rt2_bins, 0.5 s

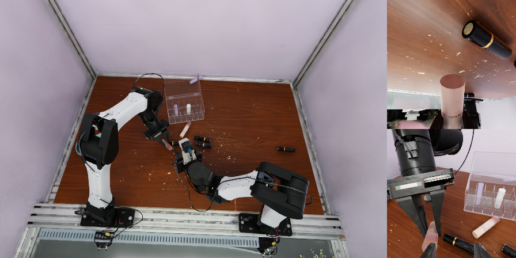R 252 39 142, 85 50 -15, 50 -86 -3, 37. L 289 101 91, -39 -44 -81, 66 -74 9, 18. Camera -107 -17 898, 51 0 -86, 4 -100 2

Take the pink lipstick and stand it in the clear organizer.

0 118 132 126 134 118 126 150 135 120 130 120 131 122 220
